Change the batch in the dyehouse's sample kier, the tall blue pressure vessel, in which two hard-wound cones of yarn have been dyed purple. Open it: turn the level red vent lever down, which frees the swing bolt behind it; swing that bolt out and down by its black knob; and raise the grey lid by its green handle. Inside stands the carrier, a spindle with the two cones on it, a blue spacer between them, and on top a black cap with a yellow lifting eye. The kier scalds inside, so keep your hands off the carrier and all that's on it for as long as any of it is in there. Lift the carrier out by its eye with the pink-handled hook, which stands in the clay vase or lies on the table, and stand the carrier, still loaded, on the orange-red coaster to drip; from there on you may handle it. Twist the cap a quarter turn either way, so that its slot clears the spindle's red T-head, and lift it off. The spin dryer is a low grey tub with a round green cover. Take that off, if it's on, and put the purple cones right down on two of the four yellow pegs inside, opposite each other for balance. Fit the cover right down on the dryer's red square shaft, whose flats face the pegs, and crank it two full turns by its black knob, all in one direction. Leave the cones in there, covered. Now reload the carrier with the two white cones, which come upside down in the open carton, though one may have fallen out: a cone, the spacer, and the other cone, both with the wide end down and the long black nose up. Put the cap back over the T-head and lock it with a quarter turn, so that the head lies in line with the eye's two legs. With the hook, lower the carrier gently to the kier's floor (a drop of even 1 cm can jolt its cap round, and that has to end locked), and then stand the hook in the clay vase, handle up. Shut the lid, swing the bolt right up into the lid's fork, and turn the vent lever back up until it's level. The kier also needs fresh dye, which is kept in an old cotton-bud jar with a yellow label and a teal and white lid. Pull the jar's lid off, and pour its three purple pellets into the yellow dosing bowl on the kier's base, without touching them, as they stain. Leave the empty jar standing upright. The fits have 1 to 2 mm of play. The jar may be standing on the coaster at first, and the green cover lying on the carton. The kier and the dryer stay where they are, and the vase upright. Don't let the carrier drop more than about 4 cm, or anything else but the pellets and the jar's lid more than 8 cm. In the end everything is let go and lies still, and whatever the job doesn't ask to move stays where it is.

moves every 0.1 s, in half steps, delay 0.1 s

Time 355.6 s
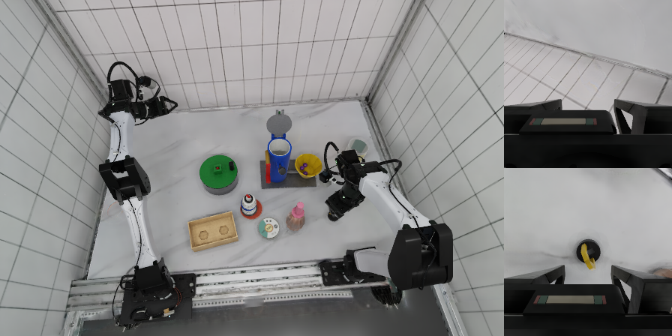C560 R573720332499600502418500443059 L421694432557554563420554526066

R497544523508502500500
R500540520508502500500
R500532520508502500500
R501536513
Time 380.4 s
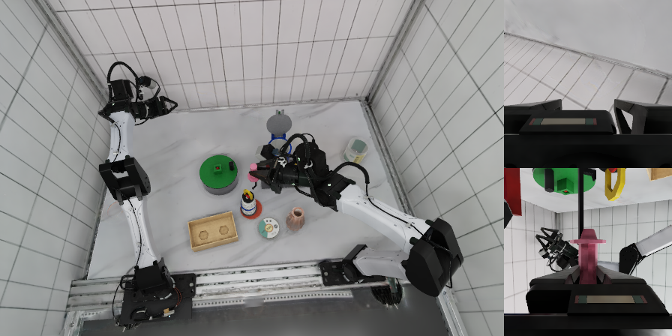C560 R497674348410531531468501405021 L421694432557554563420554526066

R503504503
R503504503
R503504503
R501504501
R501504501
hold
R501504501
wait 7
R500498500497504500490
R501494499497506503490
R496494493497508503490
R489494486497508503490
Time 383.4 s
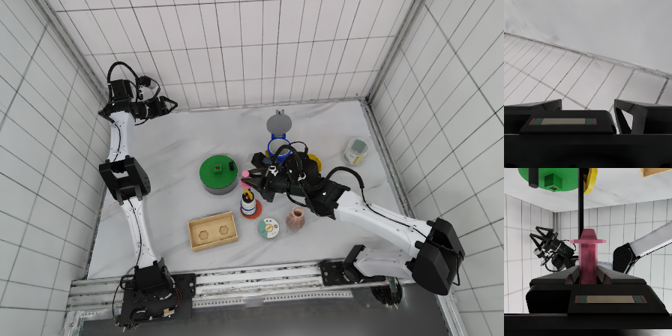C560 R491673342411531533466502406021 L421694432557554563420554526066

R497504494
R497504494
R499504496
R500504497
R500504497
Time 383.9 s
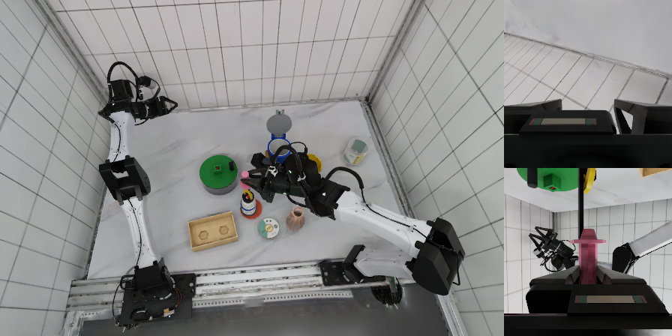C560 R491673341411531533466502406021 L421694432557554563420554526066

hold
hold
hold
hold
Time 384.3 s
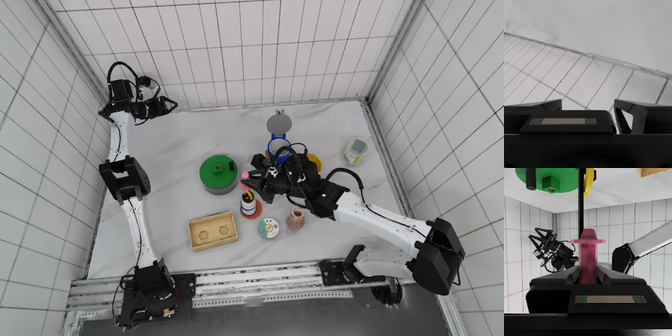C560 R491674341411531533466501406021 L421694432557554563420554526066

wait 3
R501494501
R503488500497500497490
R503476500
R504466501
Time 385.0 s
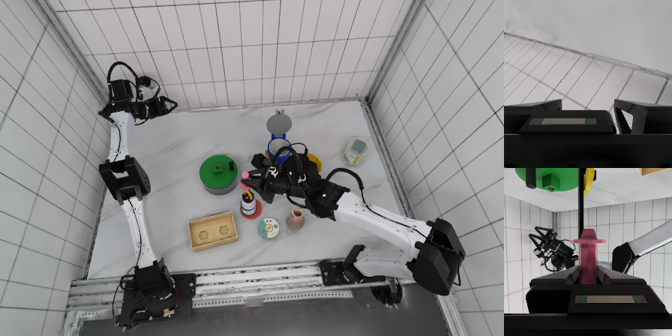C560 R491673341411531533466501406021 L421694432557554563420554526066

R503452503
R503448503501500501490
R503464503
R501466504
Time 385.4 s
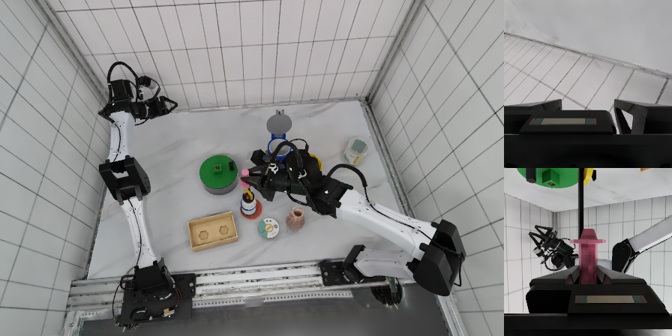C560 R491670341411533533466501406021 L421694432557554563420554526066

R500464503
R499460504506500506490
R499460504506500506490
R500460506506500506490
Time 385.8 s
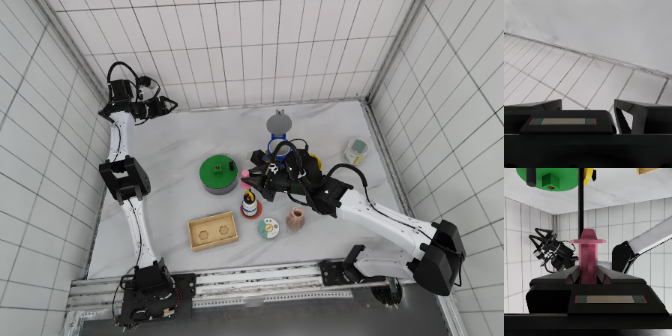C560 R491670340412534532466500406021 L421694432557554563420554526066

R499464504506500506490
R500476503504500504490
R500488500
hold
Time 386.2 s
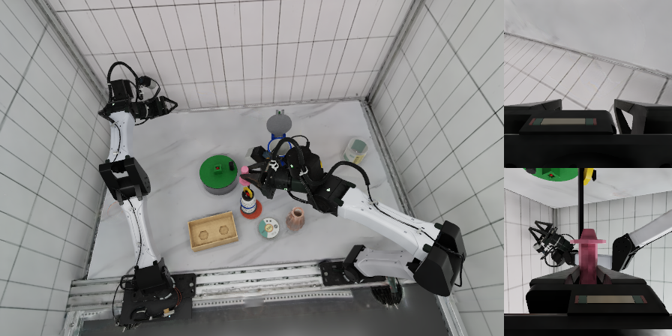C560 R491666341411531533465501406021 L421694432557554563420554526066

hold
hold
hold
hold
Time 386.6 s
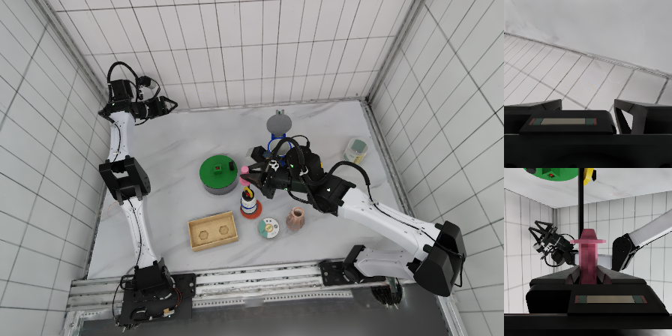C560 R491666341411531533466501406021 L421694432557554563420554526066

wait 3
R503500500499500499490
R506500503496502496490
R510480507496514493490
R514462514496524490490
R519442523496542490490
R521436524496554490490
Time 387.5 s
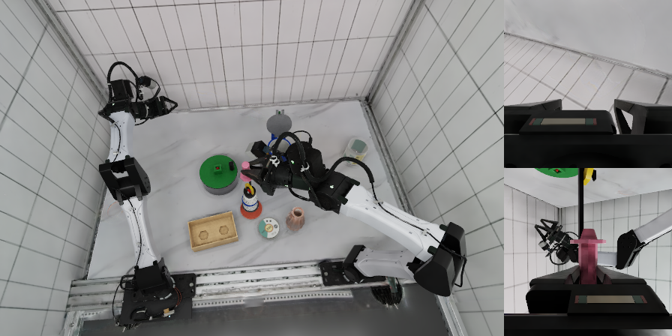C560 R492660342414533538460502408021 L421694432557554563420554526066

R524434524493560490490
R526438527492564489490
R529444536492564489490
R532452541492566486490
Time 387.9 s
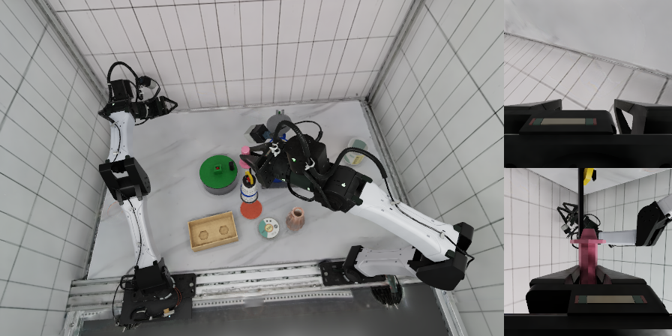C560 R493643342422531554444503417021 L421694432557554563420554526066

R538458547492564486490
R540456550492564486490
R553460563493564487490
R560464573493564490490
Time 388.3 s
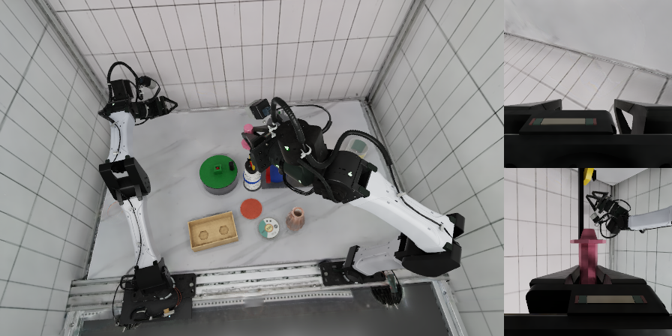C560 R497625348440531574423502437021 L421694432557554563420554526066

R567484583493564490490
R568496590493562490490
R572518597493564490490
R572530597494562489490
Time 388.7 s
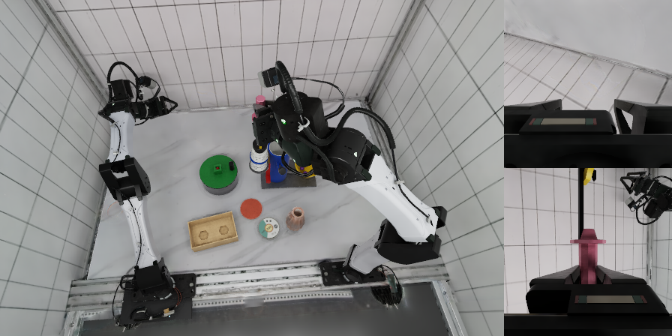C560 R505614358461529587409499459021 L421694432557554563420554526066

R574540596493562487490
R575538594492562489490
R565532593494558494490
R557530590497554497490
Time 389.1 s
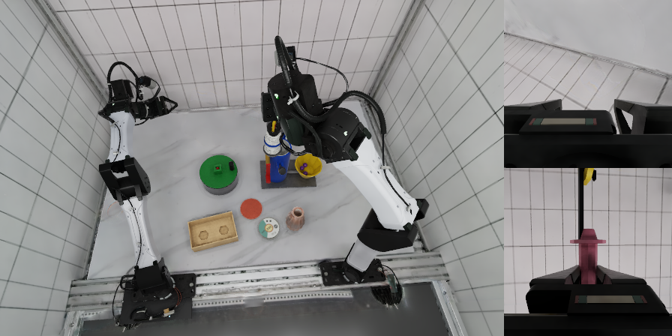C560 R516614373486530594401499485021 L421694432557554563420554526066

R537544561496538496490
R521556536497526494490
R515554513496516493490
R518532502499512496490
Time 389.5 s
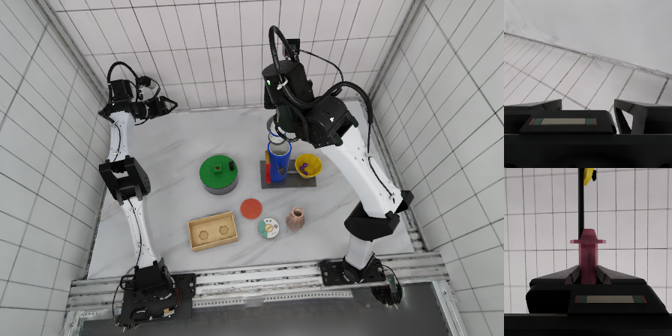C560 R520619381500533595400501500021 L421694432557554563420554526066

R521498499506512503490
R521488499507512504490
R517496500506512503490
R513506504503512500490
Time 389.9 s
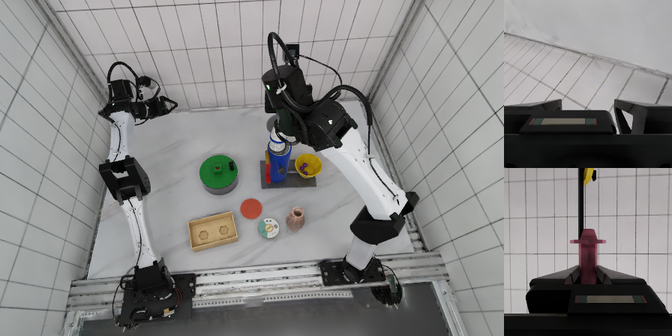C560 R521620381500533595400500500021 L421694432557554563420554526066

R511510506501512496490
R514510506501512496490
R511510506500510497490
R507510504500506497490
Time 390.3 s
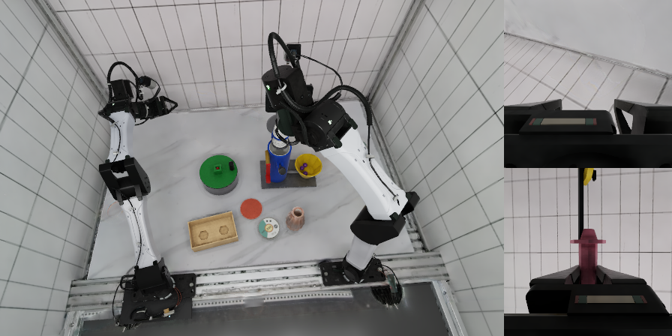C560 R522620381503532595400500503021 L421694432557554563420554526066

R504504501
hold
hold
R501494499
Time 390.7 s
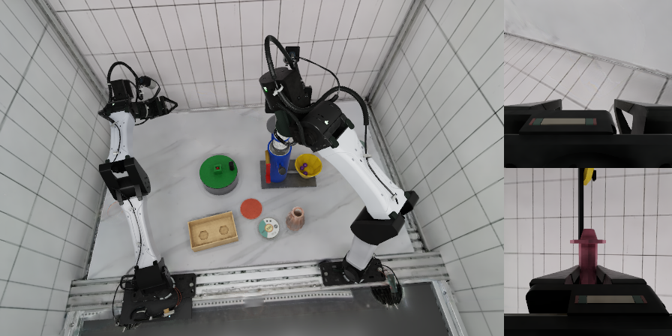C560 R523622381505532595400501505021 L421694432557554563420554526066

R501496499
R501496499
R500496497
R500496497
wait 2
R500498500501500501490
hold
R499504501503500503490
R497512503
R496522504
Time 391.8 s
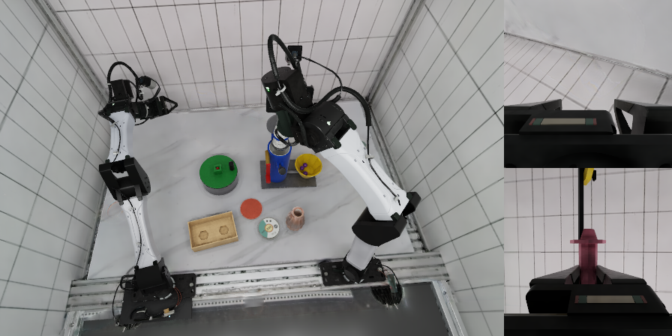C560 R523621381505531595400500505021 L421694432557554563420554526066

R496524504
R496522504
R496518504499500499490
R496516501
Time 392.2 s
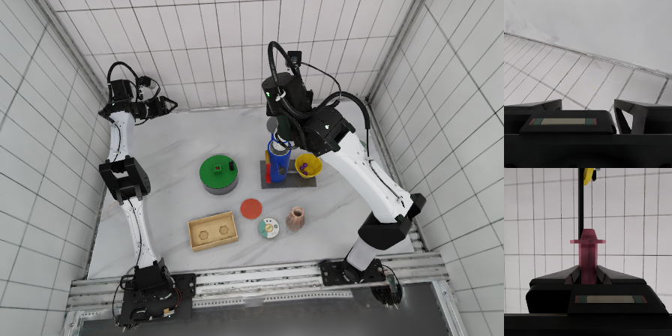C560 R523624381505531595400500505021 L421694432557554563420554526066

R496512501
R497512503
R497510503
R497510503
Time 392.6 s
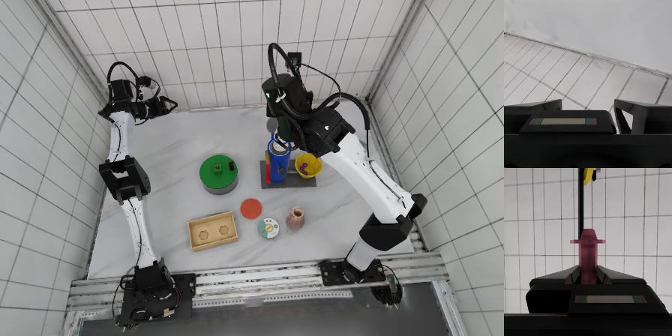C560 R523624381505531595400500505021 L421694432557554563420554526066

R497510503
R497510503
R497510503
R497506503
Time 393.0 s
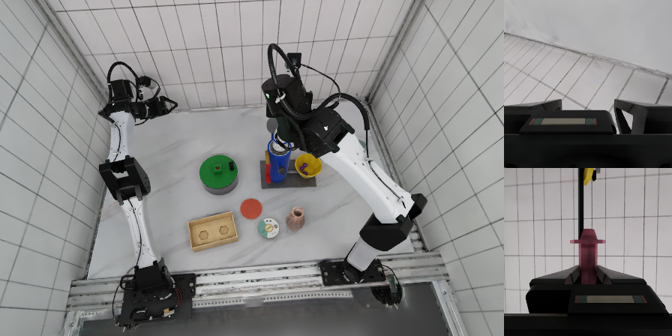C560 R523625381505531595400500505021 L421694432557554563420554526066

R499504501
hold
hold
R496504504503500503490
R493508507506500506490
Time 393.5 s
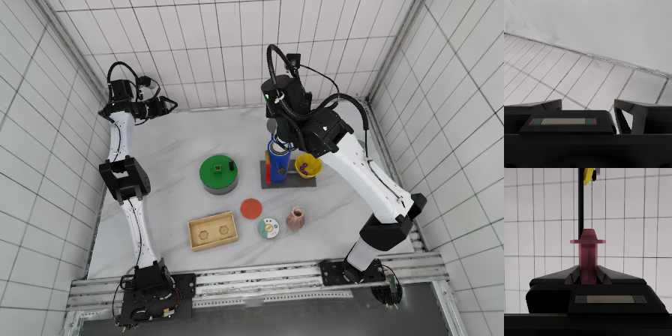C560 R523625381505531595400500505021 L421694432557554563420554526066

R493532507507500507490
R494548506508500509490
R497562503508500509490
R494562503508500509490
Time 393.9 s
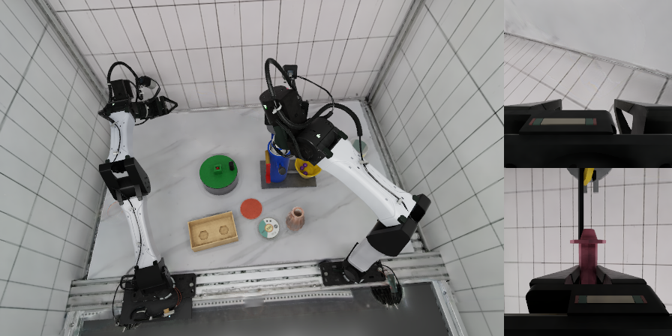C560 R523634381505531595400501505021 L421694432557554563420554526066

R494536506508500509490
R494534506510500510490
R496542504510500510490
R499536501507500507490
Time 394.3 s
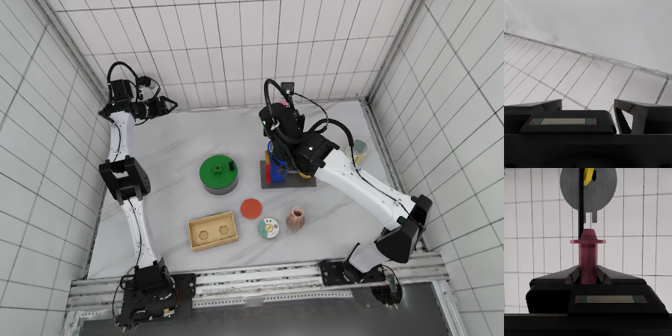C560 R522646382505530595400500505021 L421694432557554563420554526066

R497544503504500504490
R496548504504500504490
R499546501
R500544500
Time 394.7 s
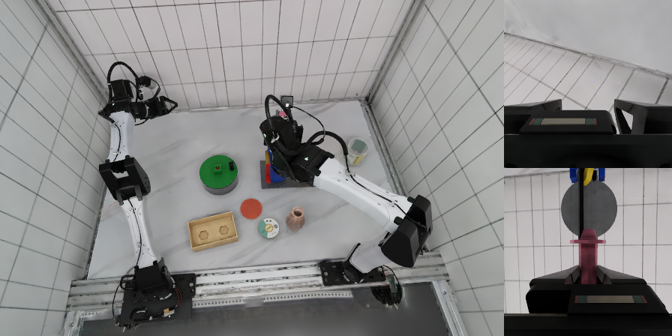C560 R523656381505531595400500505021 L421694432557554563420554526066

R499534501503500503490
R500518500
R499514501
R499516501501500501490
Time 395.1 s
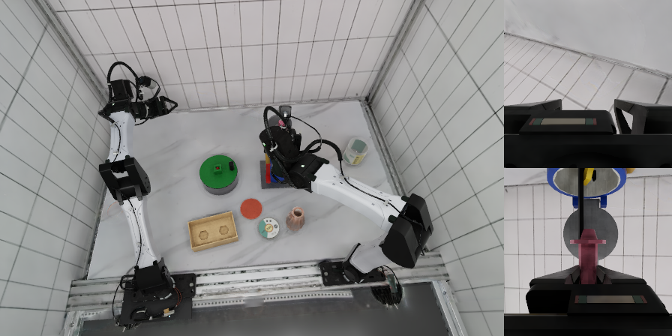C560 R523664381505531595400501505021 L421694432557554563420554526066

R500522500
R500524500
R499516501
R499512501
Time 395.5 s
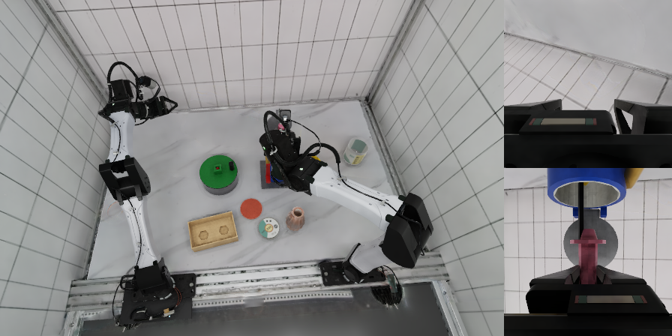C560 R523668381505531595400501505021 L421694432557554563420554526066

R497510503
R499512501
R500516500
R501522499
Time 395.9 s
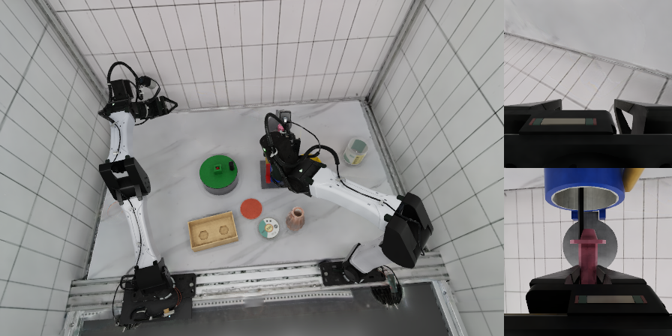C560 R523668381505530595400499506021 L421694432557554563420554526066

R501522499
R501524499494498494490
R500524497493498493490
R501524496493498493490
